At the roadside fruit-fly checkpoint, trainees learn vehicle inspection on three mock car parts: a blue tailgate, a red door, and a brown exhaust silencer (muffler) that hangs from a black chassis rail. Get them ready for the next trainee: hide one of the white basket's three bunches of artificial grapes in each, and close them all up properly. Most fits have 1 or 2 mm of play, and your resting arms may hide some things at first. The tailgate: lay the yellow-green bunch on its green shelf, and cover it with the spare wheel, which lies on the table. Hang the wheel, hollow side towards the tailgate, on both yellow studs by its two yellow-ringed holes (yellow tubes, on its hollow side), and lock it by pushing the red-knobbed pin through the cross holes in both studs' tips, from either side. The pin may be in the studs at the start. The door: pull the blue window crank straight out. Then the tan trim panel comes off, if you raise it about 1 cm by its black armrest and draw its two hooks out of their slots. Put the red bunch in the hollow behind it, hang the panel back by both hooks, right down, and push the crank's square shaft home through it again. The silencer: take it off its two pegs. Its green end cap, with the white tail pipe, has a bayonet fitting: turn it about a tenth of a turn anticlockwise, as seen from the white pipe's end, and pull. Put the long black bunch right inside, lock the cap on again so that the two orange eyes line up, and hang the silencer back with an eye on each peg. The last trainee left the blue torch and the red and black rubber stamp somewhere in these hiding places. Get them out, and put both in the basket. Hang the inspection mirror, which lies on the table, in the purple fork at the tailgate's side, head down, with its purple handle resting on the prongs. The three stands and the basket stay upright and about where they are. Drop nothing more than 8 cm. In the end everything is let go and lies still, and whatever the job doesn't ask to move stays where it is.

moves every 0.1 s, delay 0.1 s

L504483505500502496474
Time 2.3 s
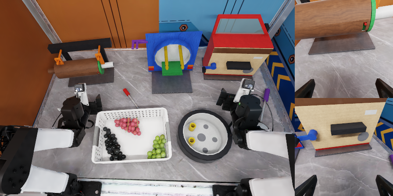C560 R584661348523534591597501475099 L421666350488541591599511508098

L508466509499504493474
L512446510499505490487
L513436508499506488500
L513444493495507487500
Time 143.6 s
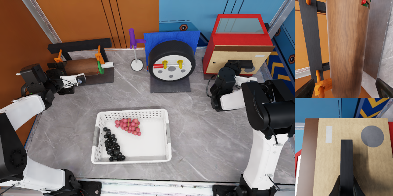C560 R593653382563503578500600496016 L402648371507548587507587451098

R500499497499500501490
R500499496
R500498495497500500490
R500498495496500500490
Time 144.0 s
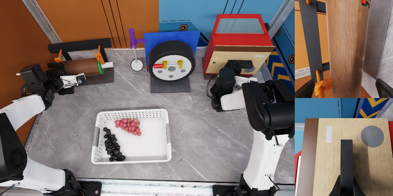C560 R593653382562503578499600496016 L402648371507548587507587451098

R500498494495500500490
R500498496497500500490
R500499497
hold
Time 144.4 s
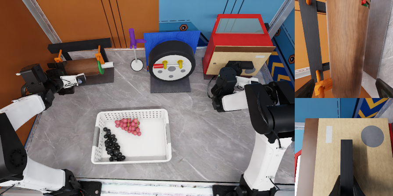C560 R593653381562506578499600493016 L402648371507548587507587451098

hold
hold
hold
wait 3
R500499497498501500490
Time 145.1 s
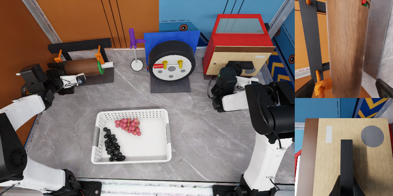C560 R593653380562506578499600492016 L402648371507548587507587451098

R500498494497501500490
R500498491495501500490
R500498490495501500490
R500499491495501500490
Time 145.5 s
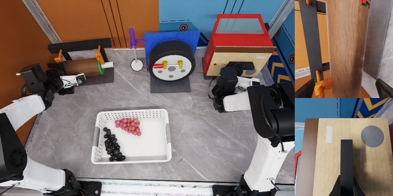C560 R593650378562507578499600492016 L402648371507548587507587451098

R499509491492500500490
R499518490489500499490
R499520490488500499490
R499518493490500499490
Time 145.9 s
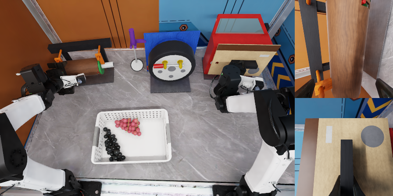C560 R593647376562509578498599490016 L402648371507548587507587451098

R499516496492500499490
R499516497493500499490
R499517497493500499490
R499516498493500500490
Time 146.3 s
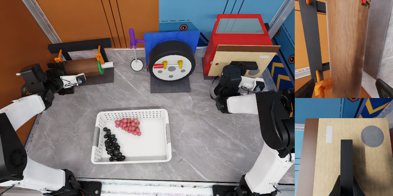C560 R593648375562511578498599487016 L402648371507548587507587451098

R499514498494500500490
R499512498495500500490
R499509499497500500490
R500506499
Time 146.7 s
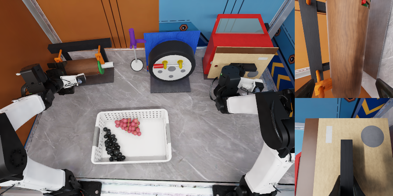C560 R592651374562514577498599483016 L402648371507548587507587451098

R500504500
R500503500
R500503500
R500502500
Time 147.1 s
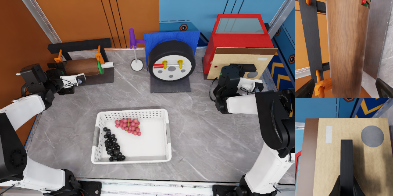C560 R592651374562515577498598482016 L402648371507548587507587451098

R500502500
R500502500
R500502500
R500502501
R500502501
R500502501
R500502501
R500502500
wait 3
R500497491499500498490
R499493482498501497490
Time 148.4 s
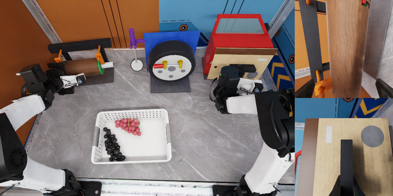C560 R592652374562515577498598482016 L402648371507548587507587451098

R502485481490500495490
R505470485485498492490
R508467485478496491490
R509478482471494489490
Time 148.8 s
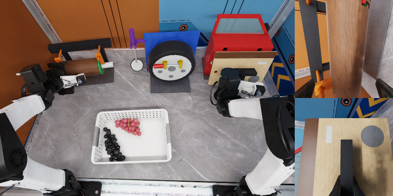C560 R592648368562522575503595470016 L402648371507548587507587451098

R510502474463492489490
R512520465456491488490
R512531455453489489490
R511533450452488491490
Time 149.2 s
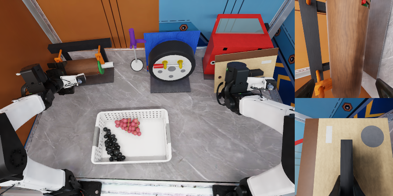C560 R594651360560542568514578439016 L402648371507548587507587451098

R509532443453488493490
R509532437453487494490
R507532432453487496490
R507531427453487498490
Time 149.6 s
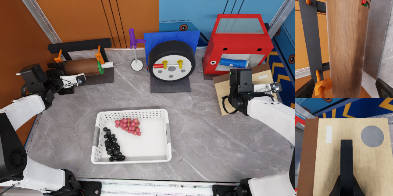C560 R596661345557565551526545414016 L402648371507548587507587451098

R505530430459489500490
R504527435464490501490
R502525451474493501490
R502523466482495501490
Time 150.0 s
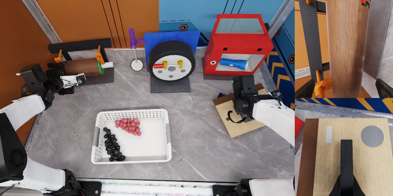C560 R597670328552580530534513407016 L402648371507548587507587451098

R502523479490497501490
R502524486494498500490
R503518492496499500490
R503509496
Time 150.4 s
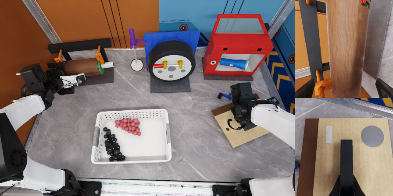C560 R597678323551582525536505407016 L402648371507548587507587451098

R503501499
R503499498
R503499496
R502500495
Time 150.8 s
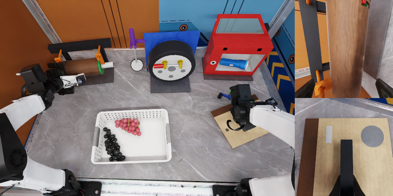C560 R597678324551582526537506407016 L402648371507548587507587451098

R501500496
R501500496
R501499497499500500527
R500499497499500500527
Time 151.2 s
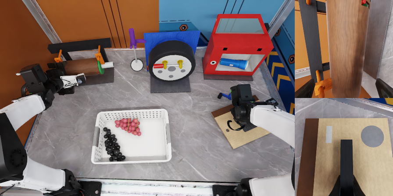C560 R597678323551582525537505407018 L402648371507548587507587451098

R500499498500500500522
hold
hold
hold
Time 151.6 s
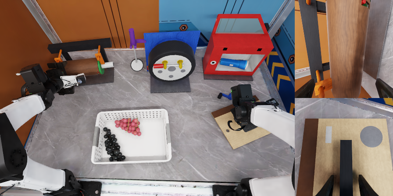C560 R598678323551582525537505407042 L402648371507548587507587451098

hold
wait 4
R491488497
R483476494
R477463496502501502507
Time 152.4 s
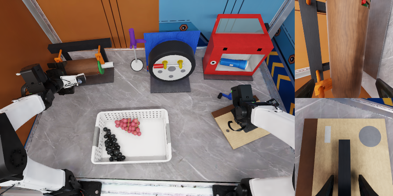C560 R597677322551583524537504407042 L402648371507548587507587451098

R474455501504503503507
R480458520510508508500
R484465534513512513500
R490479555519514520500
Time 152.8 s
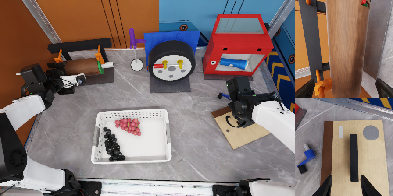C560 R589663325548582530536513408049 L402648371507548587507587451098

R493491572523514524500
R499502583526514526500
R500503592530512527500
R504499598535510527500
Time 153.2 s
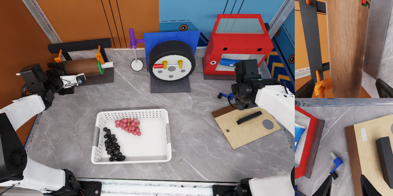C560 R590662346535584542515539409049 L402648371507548587507587451098

R509494602538508526500
R516488602541506525500
R520482602543505525500
R512479576534502518500
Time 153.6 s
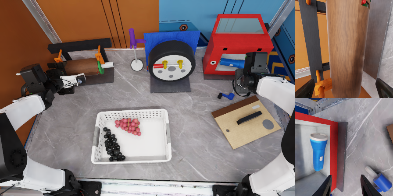C560 R596665368524576561497563422049 L402648371507548587507587451098

R503478551524500511500
R495478530516498506500
R494482522511498504500
R495487518508498503500
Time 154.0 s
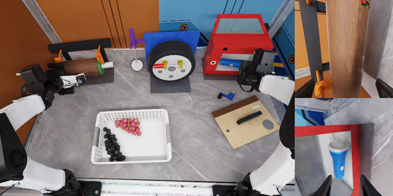C560 R600663379519565573487576436049 L402648371507548587507587451098

R496489516507499502500
R497492513505499501500
R498499507
R498504503
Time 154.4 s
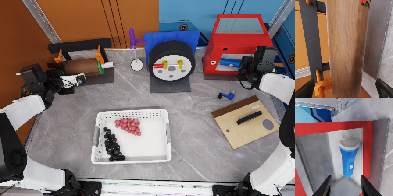C560 R600659383517561578486580441049 L402648371507548587507587451098

R498504500
R498502500
hold
hold
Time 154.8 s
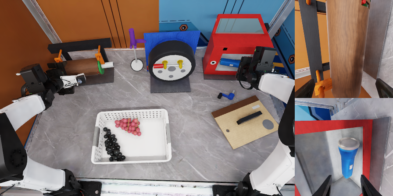C560 R599660384516561578486579441049 L402648371507548587507587451098

hold
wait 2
R501508507501502499500
R502516515502503499500
R503521519502503499500
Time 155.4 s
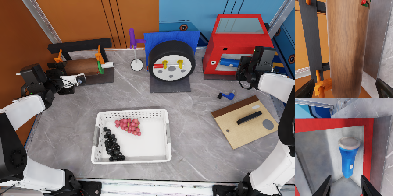C560 R599661385516560578487580441049 L402648371507548587507587451098

R505521518502503499500
R508512517502503499500
R509505517503503499500
R509502517503502499500
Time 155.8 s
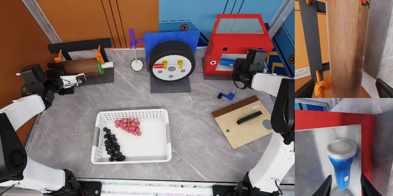C560 R599668390517561578486579441049 L402648371507548587507587451098

R509505514502502499500
R508506512
R508506511
R507503506
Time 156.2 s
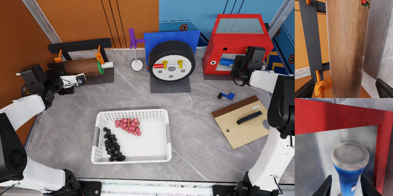C560 R600669396517559579486581443049 L402648371507548587507587451098

R507502502
R506503498
R506503498
R506503498
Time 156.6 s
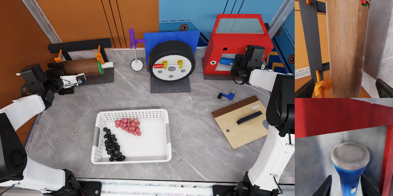C560 R600669397517558579486581444049 L402648371507548587507587451098

R506503498
R504504498500502499500
R501505497
R500506497500501500493
R500508496500500500493
R500508495499500500460
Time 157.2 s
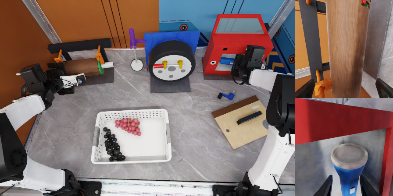C560 R601669397519558579486582444043 L402648371507548587507587451098

R499508495499500500460
R499508495499500500469
R499508495499500500469
R500508495499500500469
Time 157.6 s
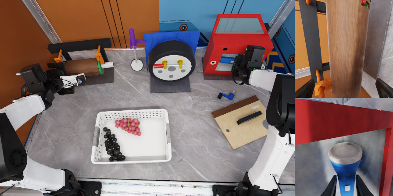C560 R601669397519558580486582444032 L402648371507548587507587451098

R500508495
R500507495
R499507496
R499507496
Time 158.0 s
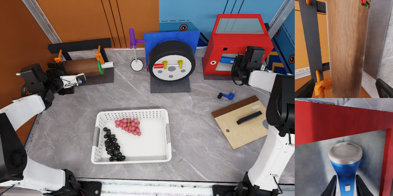C560 R601669397519556580486583446032 L402648371507548587507587451098

R499507496497500501490
R499507496
R499507496
R499507496
R499507496
R499507496
R499507496
R499506496
R499506496
R499506496498500500514
R499505497498500500514
R499505497498500500513
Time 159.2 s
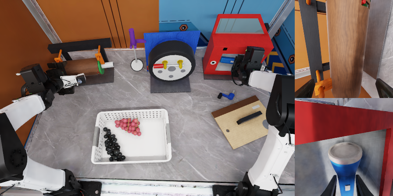C560 R601670397519557580486582445039 L402648371507548587507587451098

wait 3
R502500502499502498500
R503501505498503496500
R505501508498505494500
R506501510498506492500
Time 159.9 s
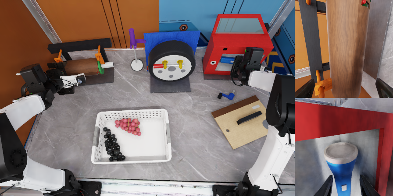C560 R601670397520558579486581443046 L402648371507548587507587451098

R507502511499507491500
R507502511499507491500
R506502509499505493500
R505502507500503495500
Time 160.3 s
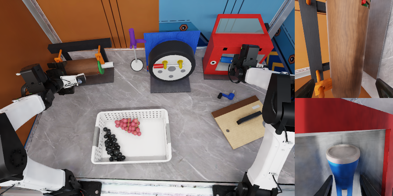C560 R602670399529559575488580442045 L402648371507548587507587451098

R504502505501502496500
R504502505501501497500
R504502505501501497500
R504502505501501497500
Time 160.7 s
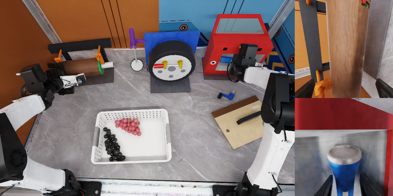C560 R602670399531559575488580442045 L402648371507548587507587451098

R503502504
R501502503
R500502502
R500502502
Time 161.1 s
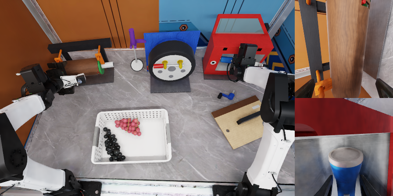C560 R603670400532558575488581442045 L402648371507548587507587451098

R500502502
R500502502
R500502502
R500502502
R502503503500498500500
R503504504501496501500
R502505505501494503500
R499506506501492504500
R500506505501493504494
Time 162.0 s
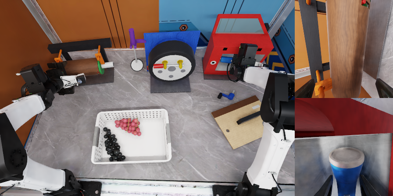C560 R603670400531558576489581443045 L402648371507548587507587451098

R499506505500494503494
R498505504500495502500
R497504504500495501500
R497504503500495501500
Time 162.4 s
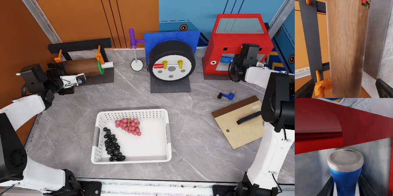C560 R604671400529558576488581443040 L402648371507548587507587451098

R497504503500495502500
R497504503500495502500
R497504503500495501500
R497504503500495501500
R497504503500495501500
R497504503500495501500
R497504503500495502500
R497504503500495501500
R497504503500495501500
R497504503500495502500
R497504503500495501500
R497504504500495501461
R497504503500495502461
R497504503500495501464
R497505503500495501464
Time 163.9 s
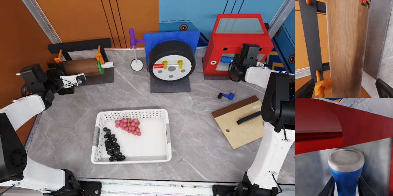C560 R604671400529558576488581443037 L402648371507548587507587451098

R497505503500495501464
R497505503500495501490
R497505503500495501490
R497505503500495502490
R497505503500495502490
R497505503500495501490
R497505503500495501490
R497505503500495501490
R497505503500495501490
R496500501500496501490
R495495499501497500490
R497493495
R498491492501499500490
R497489488
R497486485
R498484481
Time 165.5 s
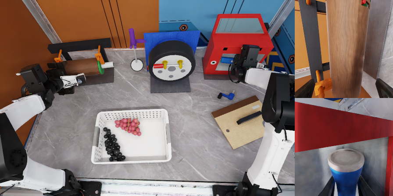C560 R604671398529557577489582443037 L402648371507548587507587451098

R499481479
R500479476
R500477474
R500475472503499499490
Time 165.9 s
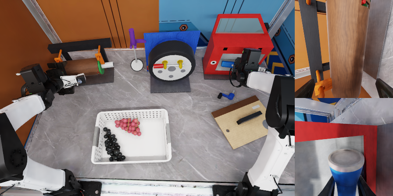C560 R603670391529559575489580441037 L402648371507548587507587451098

R500474470503500500490
R501474465504500500490
R500473462504499500490
R501473474505499499490
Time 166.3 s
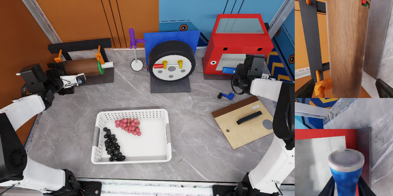C560 R602672379529564571487576437037 L402648371507548587507587451098

R501459499511498499490
R502447518517498498490
R502446522519498498490
R502446522519498498490
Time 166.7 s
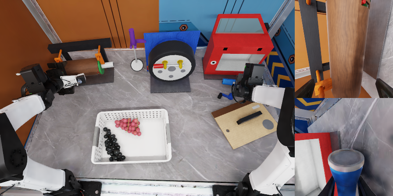C560 R601677370529570565486570430037 L402648371507548587507587451098

R502446522519498498490
R502449521518498498490
R502459518515499498490
R501474514510499499490
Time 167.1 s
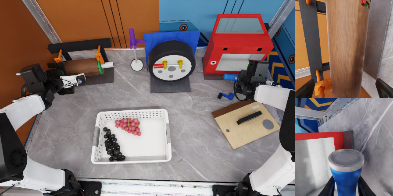C560 R602667373529563572488577438037 L402648371507548587507587451098

R501486510506499499490
R501493507504500500490
R501496504
R500499502
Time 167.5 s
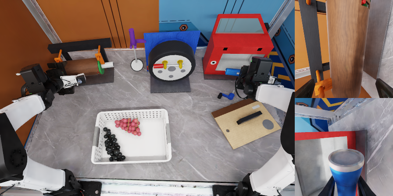C560 R602663375529559576489581442037 L402648371507548587507587451098

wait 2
R500502500
R500502499
R500503499
R500503499
R500503499
R500503499
R500503499
R500503499
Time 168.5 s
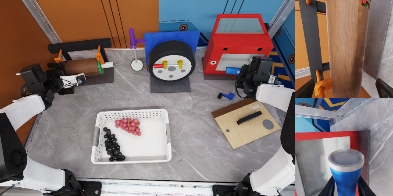C560 R602663376529558576489581443037 L402648371507548587507587451098

R500503499
R500503499
R480503496494489494490
R459503493488478489490
R445503487484469484490
R434500484483463482490
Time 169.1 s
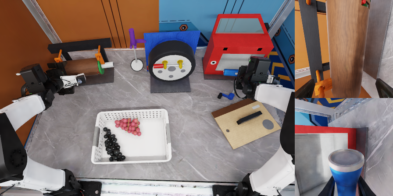C560 R595665374523563574501576435037 L402648371507548587507587451098

R436494480485460481490
R441494477486460481490
R444496472486459481490
R444497469486458481490
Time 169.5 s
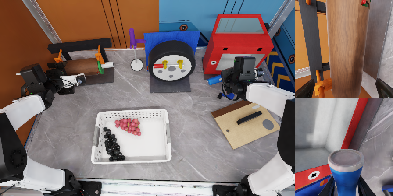C560 R578665370509570571533565432037 L402648371507548587507587451098

R445497465487457482490
R447496462489457482490
R449495459490456483490
R451495457491456483490
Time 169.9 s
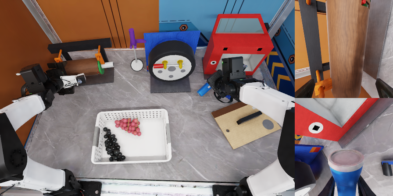C560 R562665362494578563568549445037 L402648371507548587507587451098

R453493456492455484490
R454490457493455484490
R456486457495455485490
R457483457496454485490
